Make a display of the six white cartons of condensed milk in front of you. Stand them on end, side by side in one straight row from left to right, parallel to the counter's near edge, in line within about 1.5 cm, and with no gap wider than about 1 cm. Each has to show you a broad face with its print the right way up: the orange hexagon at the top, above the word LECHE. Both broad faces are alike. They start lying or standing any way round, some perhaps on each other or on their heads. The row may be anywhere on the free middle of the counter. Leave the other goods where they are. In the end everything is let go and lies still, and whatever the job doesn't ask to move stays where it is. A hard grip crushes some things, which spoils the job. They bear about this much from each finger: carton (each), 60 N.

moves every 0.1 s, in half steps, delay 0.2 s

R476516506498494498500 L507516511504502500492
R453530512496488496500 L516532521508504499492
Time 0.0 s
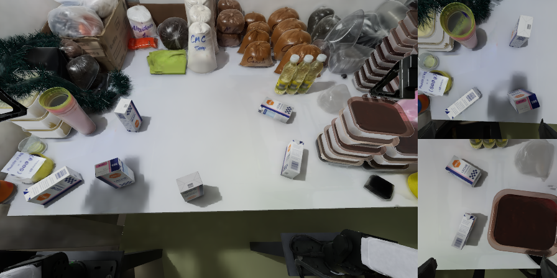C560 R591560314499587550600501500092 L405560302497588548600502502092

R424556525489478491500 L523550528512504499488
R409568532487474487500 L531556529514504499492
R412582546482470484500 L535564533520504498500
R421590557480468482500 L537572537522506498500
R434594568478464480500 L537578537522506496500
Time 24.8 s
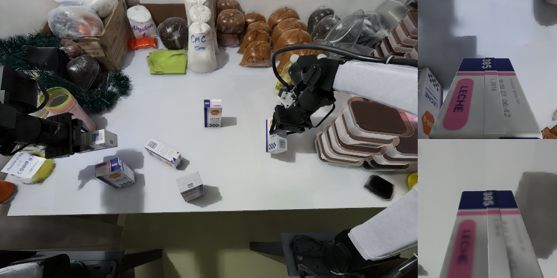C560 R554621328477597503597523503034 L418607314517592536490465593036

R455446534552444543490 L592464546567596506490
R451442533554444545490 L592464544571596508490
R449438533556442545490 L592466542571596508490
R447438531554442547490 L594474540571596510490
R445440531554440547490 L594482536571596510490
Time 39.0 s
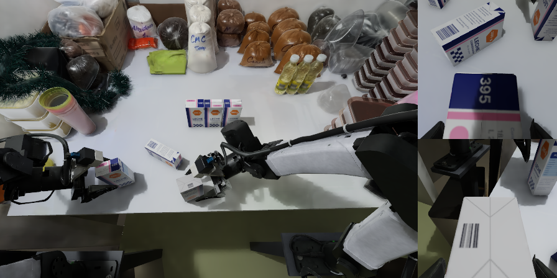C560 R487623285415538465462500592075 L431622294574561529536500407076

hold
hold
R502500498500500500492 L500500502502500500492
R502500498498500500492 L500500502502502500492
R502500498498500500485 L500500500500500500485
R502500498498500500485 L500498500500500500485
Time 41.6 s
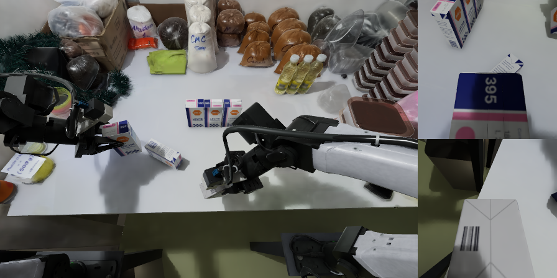C560 R509615283448583483460494591035 L442602315574563523527502404035

R573480554573456441490 L570490632503524494490
R575488555567454438490 L571508620503526494490
R577494557563452436490 L573522614509528491490
R573512558556452435490 L578542585509526491490
R575536549550452431490 L584554563509526491490
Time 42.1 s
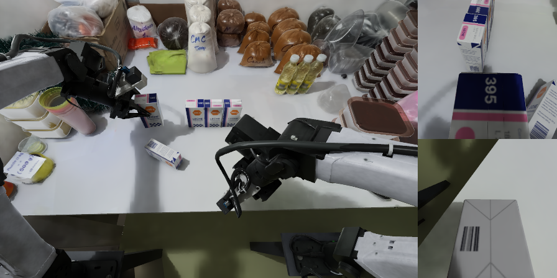C560 R525619286489599506433488573035 L455606342576564509513499401035

R562550541537464442490 L577544531507518489490
R543548536528474455490 L566530518507512489490
R525520534522484474490 L541502510507506489490
R516498527516490482490 L521488506501502490490
R514488521513494487490 L509488505499500490490
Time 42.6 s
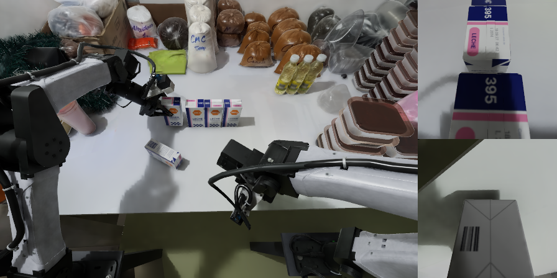C560 R534629290514596524416499555035 L468619351577564500500501400035

R512488519511494489490 L509488505499498490490
R512488519511494491490 L509486505499498490490
R512488519511494491490 L509486505499498490490
R509488515509496491490 L506488501497500490490
R507490511508498495490 L504490502499500492490
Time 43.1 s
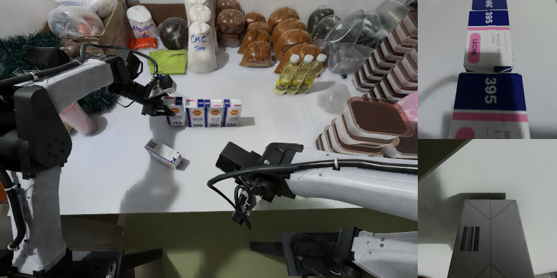C560 R535630291517595527415500552035 L469619352577564501499503400035

R503492510506500497490 L504492504
R501494506 L502494504
R498494502 L500496504
R496496502 L500498504
R496496500 L500498504
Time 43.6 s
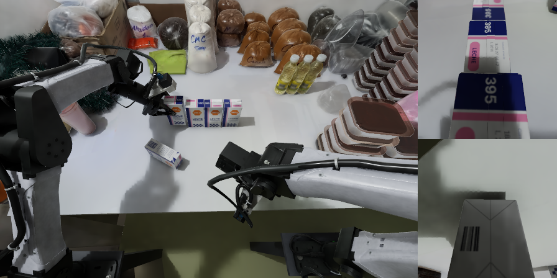C560 R536629293520593532414501550035 L471618351579561500499501400035

R496496500
R496496500
R496496500
R496496502
R496496502
R496496502
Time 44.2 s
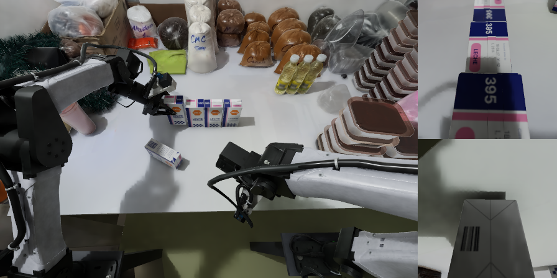C560 R537629293520593532414502550035 L471618352580560500499501400035

R496496502
R496506502 L502514500
R496514502 L508528501498498502490
R498520500 L506534495494498503490
R500526498 L503540488490498503490
R507530493 L503538484490500503490
R511532491495500494490 L502536482490500503490
R515530489495500494490 L502532480490502503490
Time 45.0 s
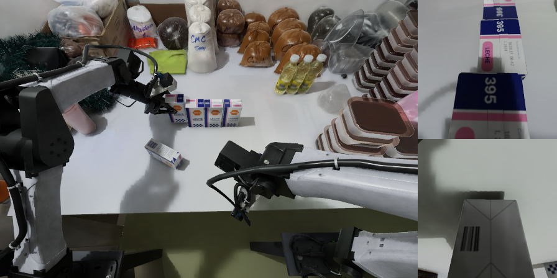C560 R535629295517593534414498550035 L471619354580560503500505400035

R517528486493500493490 L502530480490502503490
R517528486493500493490 L502526480490502503490
R517526486493500493490 L502522480492502503490
R517526486493500493490 L502518480492502503490
R515520489495500494490 L502518480492502503490
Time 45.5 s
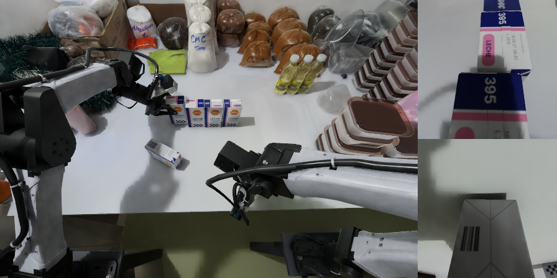C560 R534630295517593534414498550035 L471621354580560503501504400035

R507512493 L502516482494502503490
R507512493 L501512486
R507510493 L499508490
R505510493 L499508490
R505510493 L499508490
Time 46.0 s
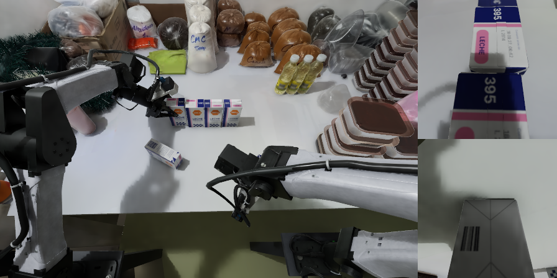C560 R535632294519592534413500550035 L471622353580560501500502400035

R505510493 L499508492
R505510493 L498508496
R505510493 L498508498
R505510493 L498506498
R505510493 L498506498
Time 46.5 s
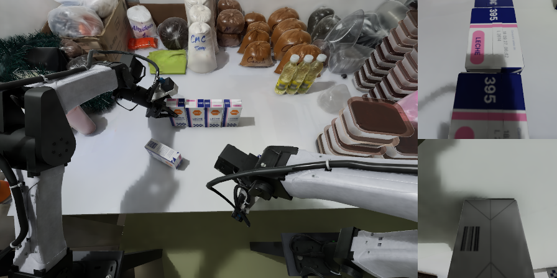C560 R535632294519592534413500550035 L472622353580560501499503400035

R505510493 L498506498
R505510493 L498506498
R505510493 L498506498
R505510493 L500506500
R505510493 L500506500
R505510493 L498506500
R505510493 L498506500
R505510493496500498535 L498506500498498502536
R505510493496500498535 L498506500498498502536
R505506493496500498519 L498502504500498502520
R496498500 L495492512
R494496501 L493490513
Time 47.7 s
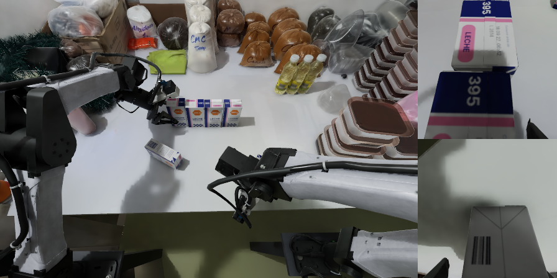C560 R537633293521592533413502550069 L472624351580561499499499400069

R494494501 L493490513
R491476495 L483482512
R487458489 L475474512
R476428484502516504500 L457460518508500499500
R464402479505530508500 L444450523510502501500
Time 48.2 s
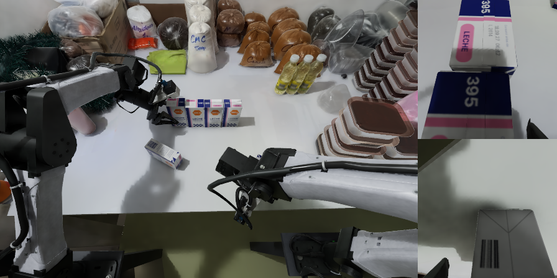C560 R538633292522593530413504550069 L472624350579561498500498400070

R463412485509560509500 L430442526514502503500
R465432493511586511500 L424442527516506505500
R474454498509604509500 L423454517520510520500
R480466498507612505500 L425462511525514534500
R486470505509616505500 L443480491526518546500
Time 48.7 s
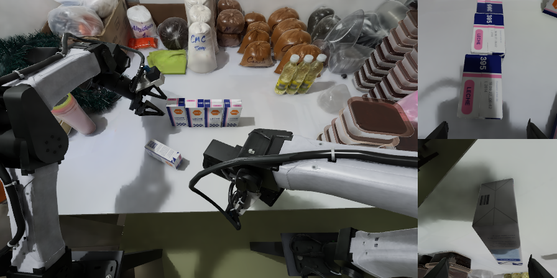C560 R536618288534592521431510572069 L461612351577563498500497400070

R491476515509618505500 L455488474525520552500
R496484518508618503500 L472488452523520556500
R498490520506618501500 L486476435523522560500
R498496520504616502500 L508480431524524562500
R498498520504616500500 L514494436524522562500
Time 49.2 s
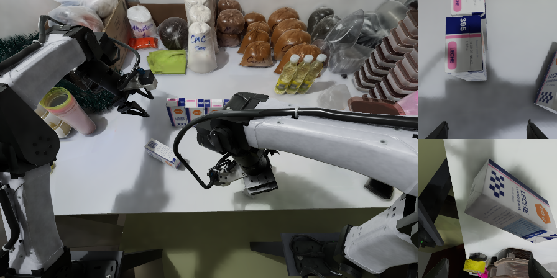C560 R536613289544590493494510599069 L451610346556582498491503400070

R498500520504614502500 L513510439522518564500
R496502520504614502500 L509516441520514566500
R496502518502614500500 L509514445522512566500
R496502520500614498500 L509510449524512564500
R496504520495614494500 L510508451524510564500
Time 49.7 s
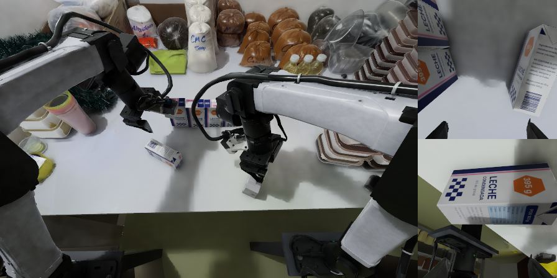C560 R539614293532590469556509582069 L458610332525597500472507404070

R496504522491614493500 L510506453526510562500
R494504527491614493500 L512506453525508560500
R495504531493614495500 L514506453527508558500
R497508532495612494500 L514504459527506550500
R501510528493610495500 L510508459522504548500
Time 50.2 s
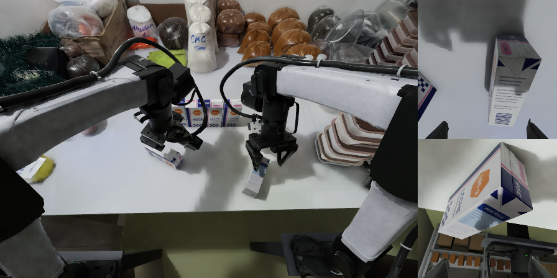C560 R541615296506587451597506524069 L466615319487599509456503410070

R504506520491594495500 L505514467518502541500
R502496518496580496500 L506522473515502535500
R497486510500552498500 L499520488512500525500
R496482504500530500500 L492512499510498517500
R496484502502514502500 L486510503505498512500
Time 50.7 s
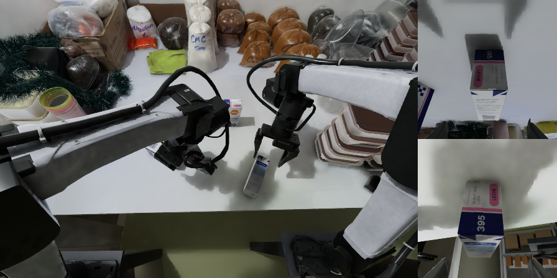C560 R543620303479586454592502462069 L472616309464591522449500414070

R498488502504508502500 L486510503503498510500
R500488502504506502500 L488512503501500510500
R500488504504506502500 L488512501501500510500
R500488504504504502500 L490512501501500508500
R500494502 L494506499
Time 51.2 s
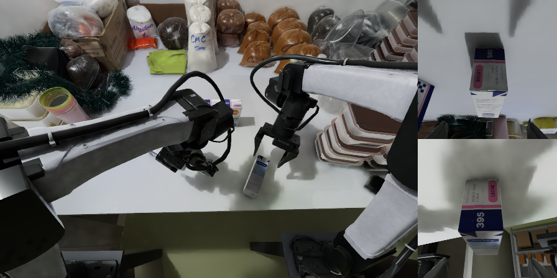C560 R542619303475586455587500451069 L473616309460588525450502414070

hold
hold
hold
hold
R495520492500494500500 L490520503
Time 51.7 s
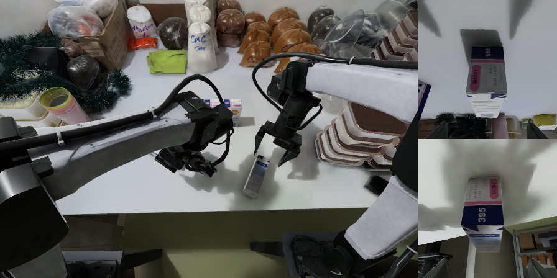C560 R542617304473586457586502450069 L471618309457587525450500413070

R488542483500490500500 L477540510
R486554473498488500500 L469552517
R483558465496488498500 L466552521
R479552468496490498500 L468542527
R479546472496492498500 L474534526
R484536481494496499500 L484524524
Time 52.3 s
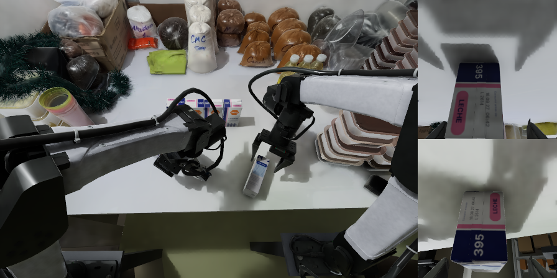C560 R541626301474587458588503452069 L467627309456587524450499413070

R487528485494496499500 L488518519
R491522487494496497500 L493510517
R493520487492496497500 L495504514
R493518487492496497500 L495500512
R495518488492496497500 L497500512
